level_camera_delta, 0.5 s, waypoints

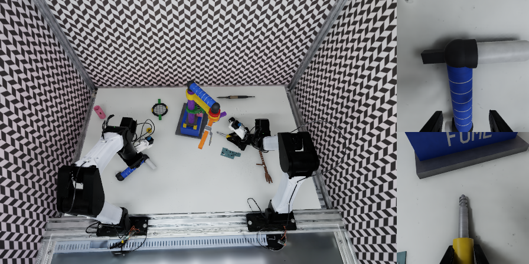R 180 930 496, -73 56 38, 48 3 88, 20. L -269 877 341, -2 100 -2, 70 0 -72, 50. Camera 943, 2 87 49, 100 -2 0

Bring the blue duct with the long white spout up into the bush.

R500500500500500500480 L516499519486497525501
